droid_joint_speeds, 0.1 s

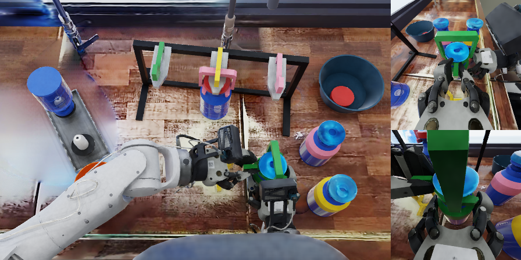R joints -100 -59 58 -124 -77 36 10, 406 -146 75, 98 9 -17, 9 -100 0, 83. L joints 41 -62 -30 -94 42 -31 -18, 398 -104 123, 11 -95 -29, -99 -11 0, 11. Camera 166 20 893, 38 0 -92, 0 -100 0

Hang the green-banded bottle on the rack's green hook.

[-0.01, -0.01, 0.01, 0.00, 0.00, -0.01, 0.01, 0.38, 0.00, 0.03, 0.00, -0.01, 0.03, -0.01, -0.01, 1.00]
